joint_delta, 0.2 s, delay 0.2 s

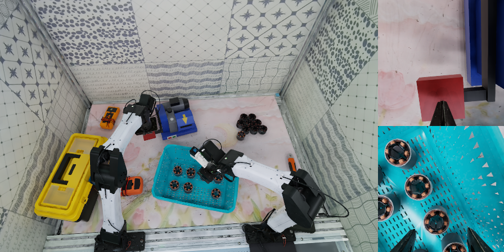R joints 44 89 59 -37 1 -5, 258 -65 90, 28 25 -93, 74 -68 4, 63. L joints -16 121 109 -61 -8 -22, 467 199 115, 29 5 -96, 14 -99 -1, 2. Camera -108 22 995, 56 -2 -83, -6 -100 -1

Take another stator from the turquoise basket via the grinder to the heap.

R505499491506490510499 L500500500500500500499
